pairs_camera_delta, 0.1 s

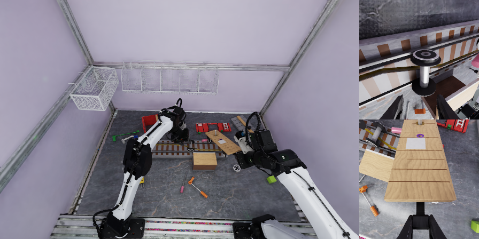R 275 176 694, -16 21 96, 95 -24 21, 20. L 38 138 875, 45 63 63, 89 -24 -39, 41. Camera 859, 1 -64 -77

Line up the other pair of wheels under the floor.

R: position x=+0 y=+0 z=+0 rotation rx=+0.1 ry=+0.0 rz=+0.0 grip=-20 | L: position x=+4 y=-11 z=+1 rotation rx=+1.9 ry=+1.2 rz=-1.0 grip=+1
